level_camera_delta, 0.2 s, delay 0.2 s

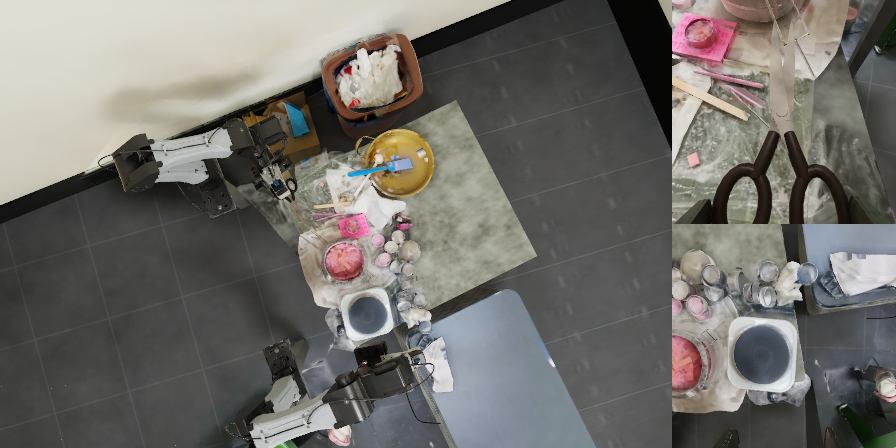R 110 1197 -218, 31 93 19, 29 9 -95, 47. L -146 1388 204, 41 72 -56, -84 6 -54, 73. Camera 1489, 0 100 7, 100 0 0

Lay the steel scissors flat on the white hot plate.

R449564600501561542499 L548430421494466499460
